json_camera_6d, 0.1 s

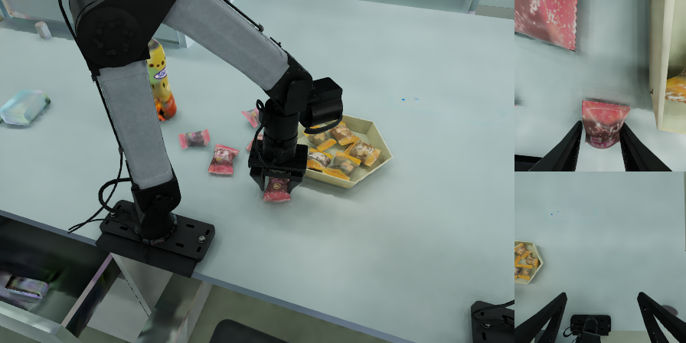R 535 -132 449, 15 29 95, 95 21 -21, 95. L 37 29 700, -2 69 73, 99 12 -9, 49. Camera 551, -1 -68 -73
{"right": {"position": [0.535, -0.132, 0.449], "rotation": [0.265, -0.932, 0.246, 0.953, 0.215, -0.212], "gripper": 0.095}, "left": {"position": [0.037, 0.029, 0.700], "rotation": [0.155, -0.716, 0.681, 0.988, 0.124, -0.094], "gripper": 0.049}}

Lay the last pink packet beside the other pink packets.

{"right": {"position": [0.535, -0.132, 0.449], "rotation": [0.264, -0.933, 0.246, 0.954, 0.214, -0.212], "gripper": 0.095}, "left": {"position": [0.043, 0.028, 0.704], "rotation": [0.157, -0.725, 0.670, 0.988, 0.112, -0.110], "gripper": 0.044}}
